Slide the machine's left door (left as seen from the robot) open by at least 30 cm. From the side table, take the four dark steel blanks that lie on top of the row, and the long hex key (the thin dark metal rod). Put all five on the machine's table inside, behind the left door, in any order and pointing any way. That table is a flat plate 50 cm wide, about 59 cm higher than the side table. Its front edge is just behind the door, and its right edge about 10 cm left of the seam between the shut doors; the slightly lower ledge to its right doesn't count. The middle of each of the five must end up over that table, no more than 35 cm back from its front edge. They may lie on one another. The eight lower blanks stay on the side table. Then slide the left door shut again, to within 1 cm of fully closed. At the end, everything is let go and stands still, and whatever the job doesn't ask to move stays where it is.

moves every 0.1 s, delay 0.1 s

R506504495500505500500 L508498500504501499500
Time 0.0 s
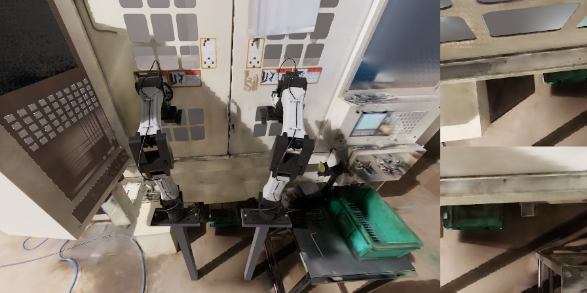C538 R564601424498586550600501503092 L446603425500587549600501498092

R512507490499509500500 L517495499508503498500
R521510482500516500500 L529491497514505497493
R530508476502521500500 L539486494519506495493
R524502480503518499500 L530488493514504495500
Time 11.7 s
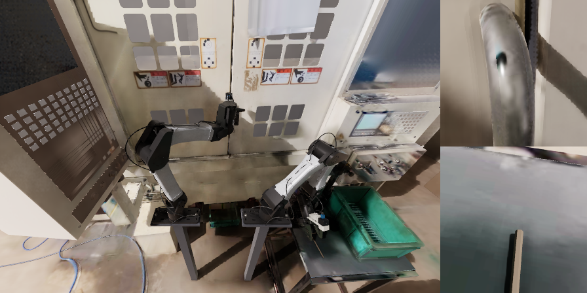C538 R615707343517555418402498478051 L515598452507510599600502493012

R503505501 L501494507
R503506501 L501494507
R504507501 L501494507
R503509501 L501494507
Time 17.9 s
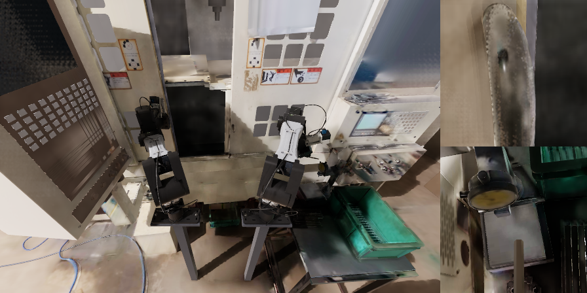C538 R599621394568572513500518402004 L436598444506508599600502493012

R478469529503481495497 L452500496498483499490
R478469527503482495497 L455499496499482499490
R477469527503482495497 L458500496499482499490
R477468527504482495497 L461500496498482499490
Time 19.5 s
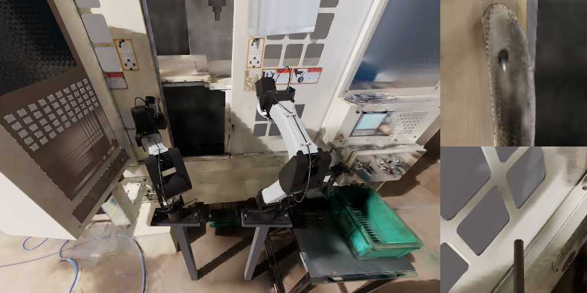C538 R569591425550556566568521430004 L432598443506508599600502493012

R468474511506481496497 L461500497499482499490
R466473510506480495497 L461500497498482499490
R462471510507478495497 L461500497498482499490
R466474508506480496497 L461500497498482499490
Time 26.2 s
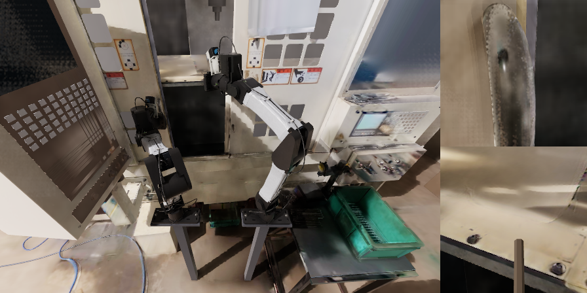C538 R488554444446511583584501554004 L432598443506508599600502493012

R496489492503496501497 L461500497499482499490
R496491492503496501497 L461500497498482499490
R496491492503496501497 L461500497498482499490
R489491501504496502497 L461500497498482499490
R481492510504495502497 L461499497499482499490
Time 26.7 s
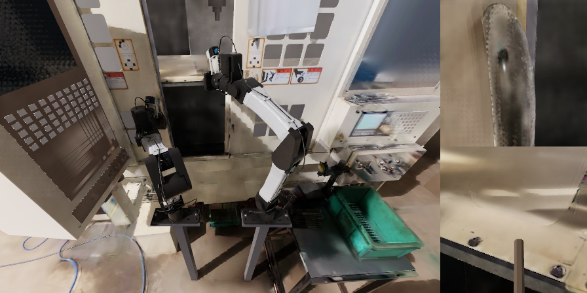C538 R488554444446510584584501554004 L432598443506508599600502493012

R473494521504495502497 L461500497499482499490
R469497526504495502497 L461500497498482499490
R469497526504495502497 L461500497498482499490
R471494525505495502497 L461500497498482499490
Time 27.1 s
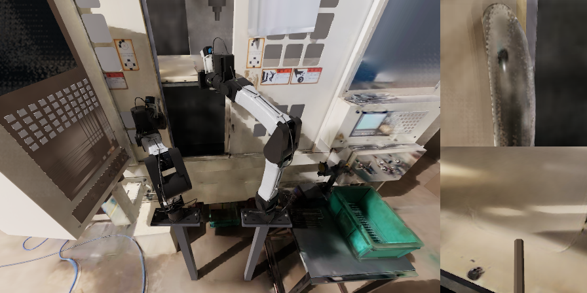C538 R480555453445508583583501555004 L432598443506508599600502493012

R472490525506495503497 L461500497498482499490
R471489526506495503497 L461499497499482499490
R479491515505496502497 L461500497499482499490
R479492516505496502497 L461500497498482499490
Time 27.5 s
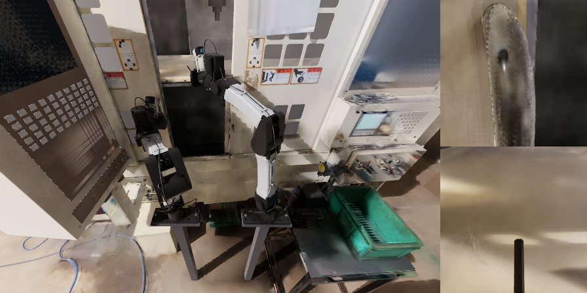C538 R472555463444505582583501556004 L432598443506508599600502493012

R477489519506496502497 L461500497498482499490
R477488519506495502497 L461500497498482499490
R476495519505495501497 L461500497499482499490
R476497519504495501497 L461499497499482499490
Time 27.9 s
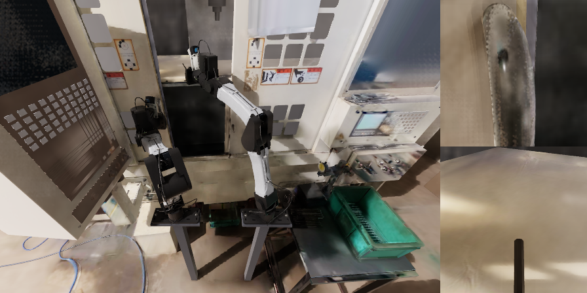C538 R464555472443501582582501557004 L432598443506508599600502493012

R479500517503496500497 L461500497498482499490
R482504514502496499497 L461500497498482499490
R486509510500496498497 L461500497498482499490
R489512507499497498497 L461500497498482499490
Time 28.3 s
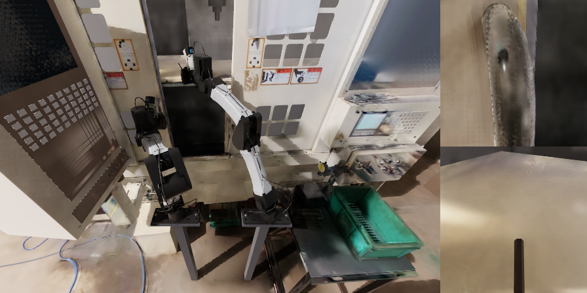C538 R458557478442499581581501558004 L432598443506508599600502493012

R490515505498497497497 L461500497498482499490
R490519506497497497497 L461500497499482499490
R491519505497497497497 L461500497499482499490
R491520505497497497497 L461500497498482499490
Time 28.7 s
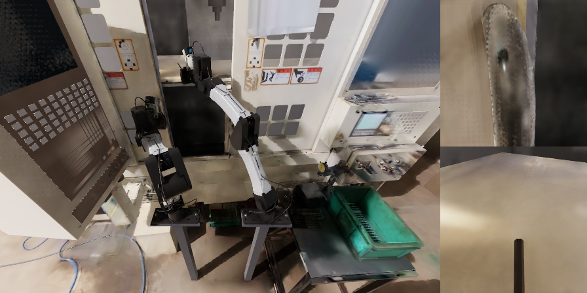C538 R458557479442499581581501558004 L432598443506508599600502493012

R491520505497497497517 L461500497498482499490
R491521505497497497517 L461500497498482499490
R491521505497497496512 L461500497498482499490
R492521505497497496500 L461499497499482499490
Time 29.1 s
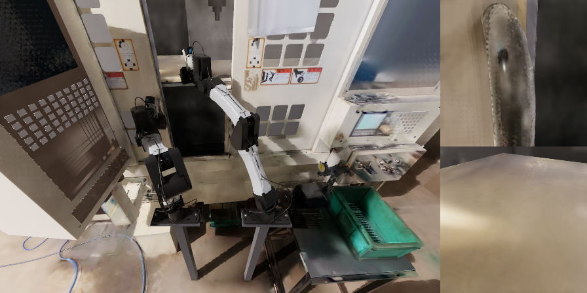C538 R457557479441499581581501559020 L432598443506508599600502493012

R492520505497497496500 L461500497498482499490
R491521505497497497500 L461500497498482499490
R495512500498497497500 L461500497499482499490
R499504495498497497500 L461500497498482499490
R507498486498497498500 L461500497498482499490
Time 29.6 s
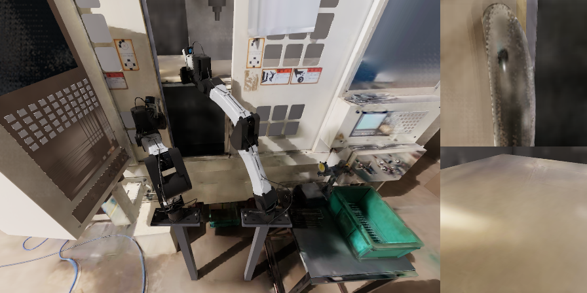C538 R457557479441499581581500559020 L432598443506508599600502493012

R514491477498498498500 L461500497499482499490
R523492468498498498500 L461499496499482499490
R529490463499498499500 L461500496498482499490
R526489466 L461500497498482499490
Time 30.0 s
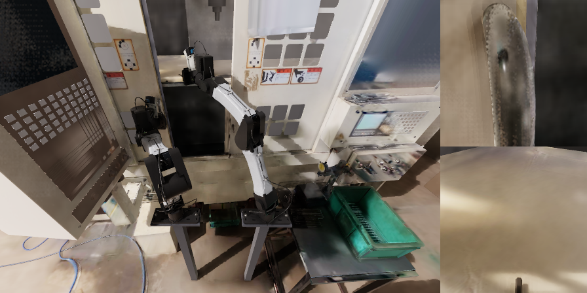C538 R461558474441504581581500559020 L432598443506508599600502493012

R528483466501499501500 L461500497499482499490
R531483463501499501500 L461500497498482499490
R533483461501499501500 L461500497498482499490
R535482459501499501500 L461500497499482499490
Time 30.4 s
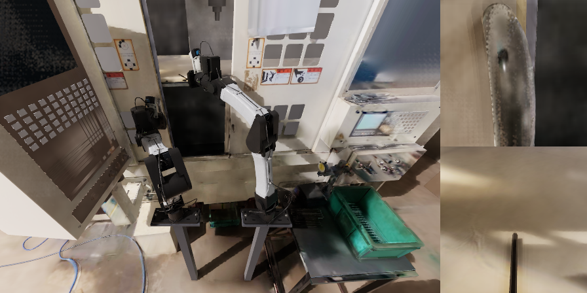C538 R469558465441507581581499559020 L432598443506508599600502493012

R535484459500499501500 L461500497499482499490
R529488466 L461500497498482499490
R524490470500499500500 L461500496498482499490
R521495474 L461500497498482499490
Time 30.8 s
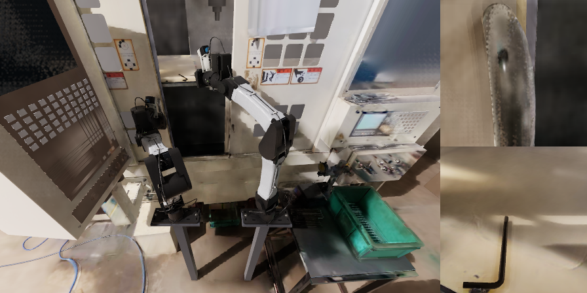C538 R479554455442508581582499558020 L432598443506508599600502493012

R518497476 L461500497499482499490
R515496481 L461500497499482499490
R513495482500499501500 L461500497498482499490
R512496484 L461500497498482499490
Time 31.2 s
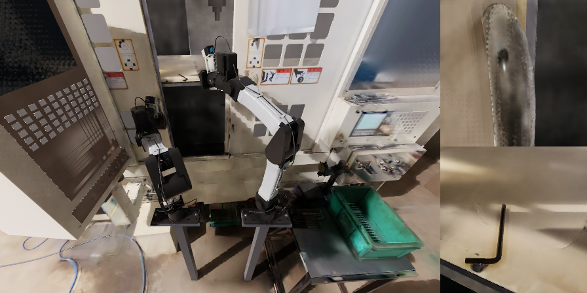C538 R483554450443509582582499558020 L432598443506508599600502493012

R511497484 L461499497499482499490
R511496484 L461500497499482499490
R510496485500498500500 L461500497498482499490
R510495486 L461500497498482499490
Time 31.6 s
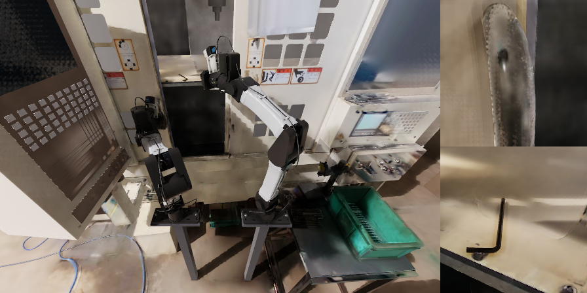C538 R485554447443510582582499557020 L432598443506508599600502493012

R510495486 L461500497498482499490
R510493486 L461500497499482499490
R508494487 L461500497499482499490
R506495489 L461500497498482499490
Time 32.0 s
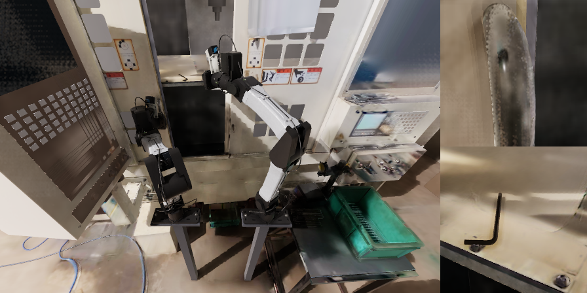C538 R487553446443510582582499557020 L432598443506508599600502493012

R504498492 L461500497498482499490
R504499492 L461499497499482499490
R504499492 L461500497499482499490
R503499492 L461500497498482499490
R503499492 L461500497498482499490
R504499492 L461499497499482499490
R504499492 L461500497498482499490
R504498492 L461500497498482499490
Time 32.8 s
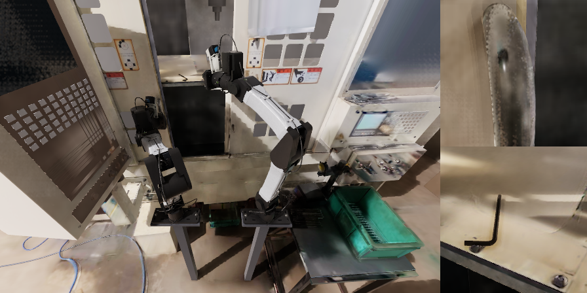C538 R488553445443510582582499557020 L432598443506508599600502493012

R504497492 L461499496499482499490
R504497492 L461499497499482499490
R504497492 L461500497498482499490
R504497492 L461500496498482499490
R503497492 L461500497499482499490
R502497492 L461500497499482499490
R501498494 L461500497498482499490
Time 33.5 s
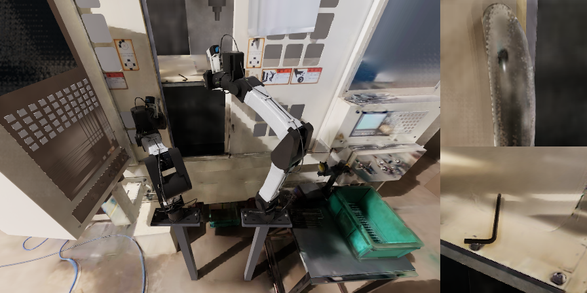C538 R489553444443510582582499557020 L432598443506508599600502493012

R500500496 L461500497498482499490
R500501497 L461500497498482499490
R500501497 L461500497498482499490
R500501497 L461500497499482499490
R500501497 L461500497499482499490
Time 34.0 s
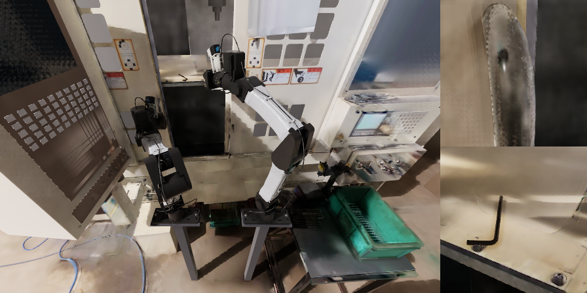C538 R489552444443509581582500557020 L432598443506508599600502493012

R500500497 L461500497498482499490
R500500497 L461500497498482499490
R500499497 L461500497499482499490
R511502494498503500511 L461500497498482499490
R522505490497506499511 L461500497498482499490
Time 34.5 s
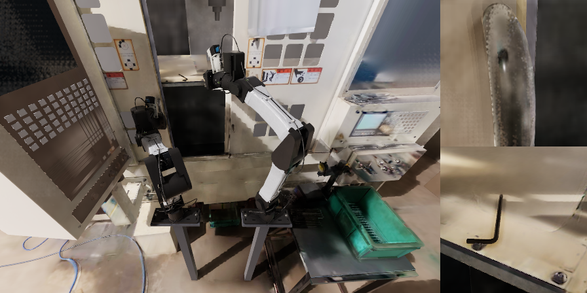C538 R489553444443510581582500557023 L432598443506508599600502493012

R534506486496510499523 L461499497499482499490
R543504485496514499518 L461499497499482499490
R545505487496515499509 L461500497498482499490
R546509491495516500510 L461500497498482499490
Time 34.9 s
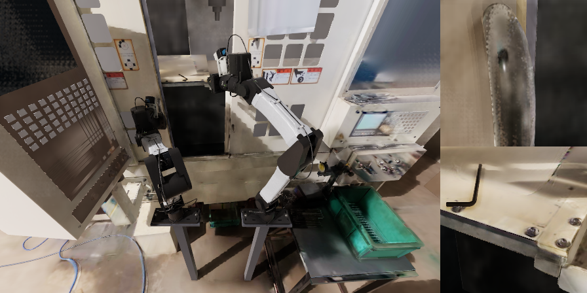C538 R496556440448516584585500553048 L432598443506508599600502493012

R545515494494517500509 L461500497499482499490
R544518495493518500500 L461500497499482499490
R531512498495513500500 L461500497498482499490
R532512498495514501500 L461500497498482499490
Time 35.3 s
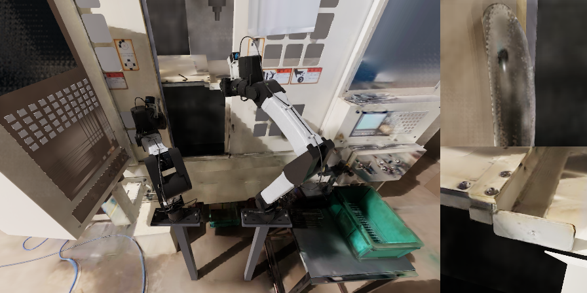C538 R512560435464523590593501537057 L432598443506508599600502493012

R535516498494515501500 L461500497498482499490
R542520496493517500500 L461499497499482499490
R544519496493517501506 L461500497499482499490
R544519496493517501506 L461500497498482499490
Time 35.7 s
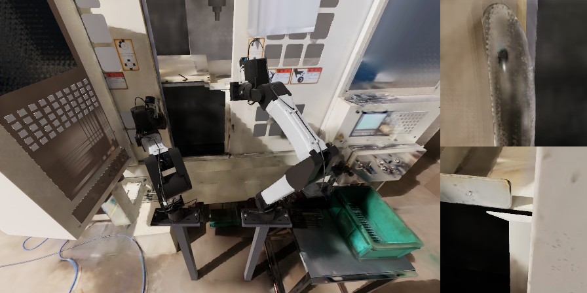C538 R524565434477531592597502523058 L432598443506508599600502493012

R541520497493517501500 L461500497498482499490
R540522497493517501500 L461499497499482499490
R540522497493517501500 L461499497499482499490
R541522497493517501500 L461500496498482499490
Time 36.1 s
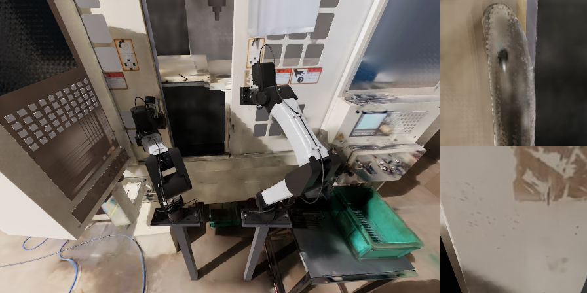C538 R537572433493539592600504506062 L432598443506508599600502493012

R540522495493517502500 L461500497498482499490
R539523493493517502500 L461499497499482499490
R538523492493516502500 L461500497499482499490
R537523490494516502500 L461500497498482499490
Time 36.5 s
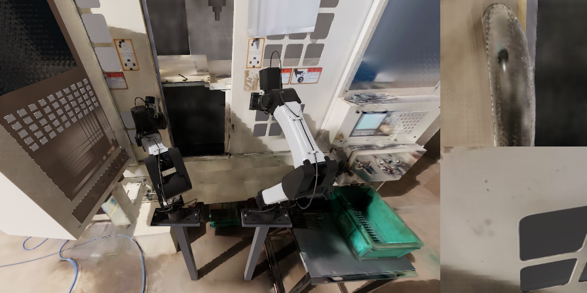C538 R551579430509547588599505487062 L432598443506508599600502493012

R536524488494516502500 L461500497498482499490
R535524487493516502500 L461500497499482499490
R534524486494516502500 L461500497499482499490
R534525485494517502500 L461500497498482499490
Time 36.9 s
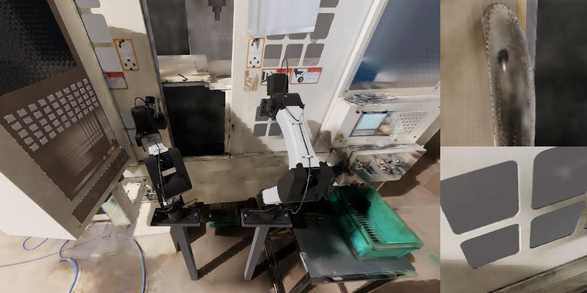C538 R563587426523554581595505470062 L432598443506508599600502493012

R533526483494517502500 L461500497498482499490
R533526481495517502500 L461500497498482499490
R532526479495517502500 L461500497498482499490
R532526477495517502500 L461500497499482499490
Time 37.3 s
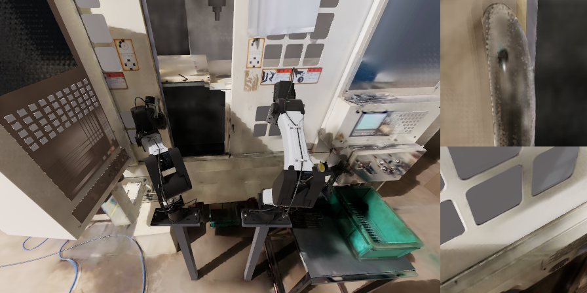C538 R574595420535559572588505453063 L432598443506508599600502493012

R521517485496512502500 L461499497499482499490
R520518484496511502500 L461500497498482499490
R522522481497513502500 L461500496498482499490
R526527476496515503500 L461499497499482499490
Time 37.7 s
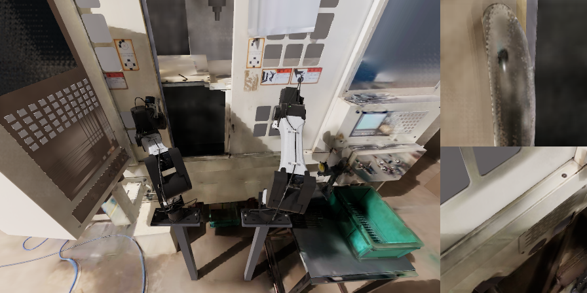C538 R582602414544564564580504441063 L432598443506508599600502493012

R518519483497511502500 L461500497499482499490
R517518483498510503500 L461500497498482499490
R518522480497511503500 L461500497498482499490
R521527476497513504500 L461500496499482499490
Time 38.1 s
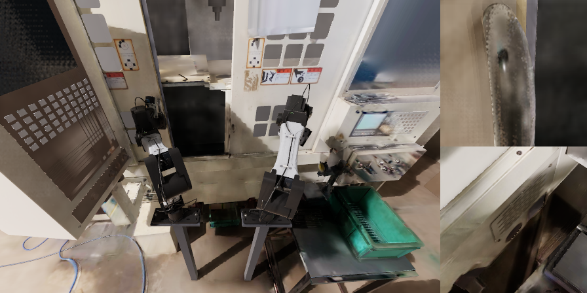C538 R588608408550566555572503431063 L432598443506508599600502493012

R515520484498509503500 L461500497499482499490
R515521485498508503500 L461500497498482499490
R517523484499509503500 L461500497498482499490
R519529479498511503500 L461500497498482499490
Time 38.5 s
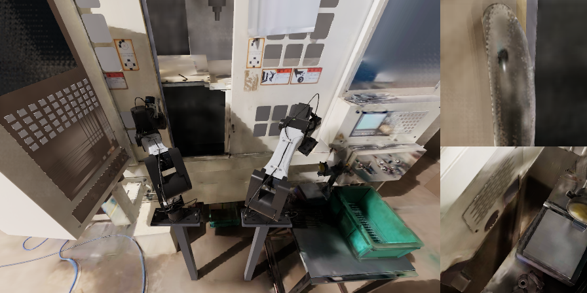C538 R596616398556571544559504419063 L432598443506508599600502493012

R514522485498507502500 L461500497499482499490
R513523487498507503500 L461500497499482499490
R516526486498508502500 L461500497498482499490
R518533482497510503500 L461500497498482499490
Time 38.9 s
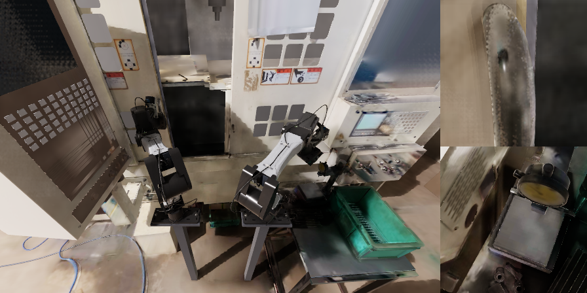C538 R602624392559573534547504412063 L432598443506508599600502493012

R513526487497507503500 L461500497499482499490
R512526489498507503500 L461500497499482499490
R514530489498508502500 L461500497498482499490
R516539485497510504500 L461500497498482499490
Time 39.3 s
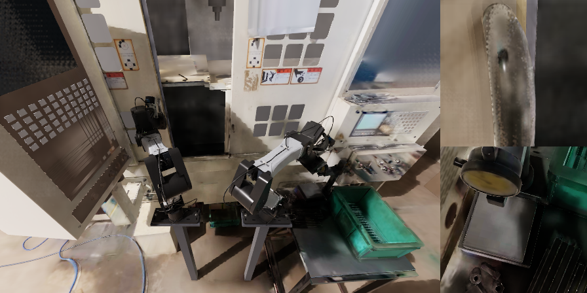C538 R607632386561575526536503407063 L432598443506508599600502493012

R511532489497507503500 L461500497498482499490
R511532491498507503500 L461500497498482499490
R511537492498508503500 L461500497499482499490
R512543489497510504500 L461500497499482499490
